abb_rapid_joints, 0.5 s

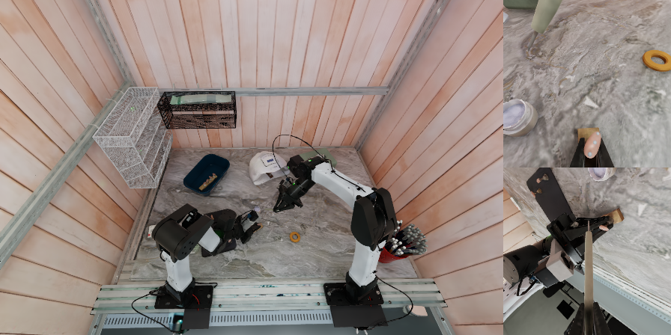R joints 25 110 91 -72 -47 30, 269 -39 155, -33 65 -68, -22 -75 -62, 7. L joints -34 106 21 54 28 16, 259 32 22, 36 -82 -45, -91 -41 0, 10. Camera -113 62 871, 64 -1 -77, -2 -100 0
T_ROB_R: MoveAbsJ [25.2,109.7,90.7,-72.4,-47.2,30.4], vmax, fine, tool0;
T_ROB_R: g_MoveTo 7.0;
T_ROB_L: MoveAbsJ [-34.3,105.5,21.3,54.4,28.0,15.6], vmax, fine, tool0;
T_ROB_L: g_MoveTo 10.0;

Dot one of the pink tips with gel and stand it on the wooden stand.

T_ROB_R: g_MoveTo 0.0;
T_ROB_L: MoveAbsJ [-34.3,105.6,21.1,54.4,28.1,15.6], vmax, fine, tool0;
T_ROB_L: g_MoveTo 29.2;
